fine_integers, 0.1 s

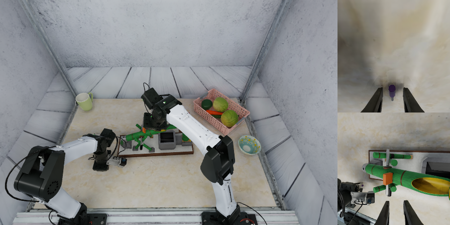R 354 20 212, 26 34 -90, 8 -94 -33, 20. L 246 266 19, 0 17 -99, -100 -1 0, 31. Camera -127 -64 881, 65 0 -76, -1 -100 0
35375,1952,21242,-27633,-497,-3932,1988,24638,26647,1899,-21372,21261,1798,3058

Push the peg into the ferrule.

35375,1955,21240,-27634,-514,-3932,1990,24810,26956,1366,-21365,21250,1747,3002
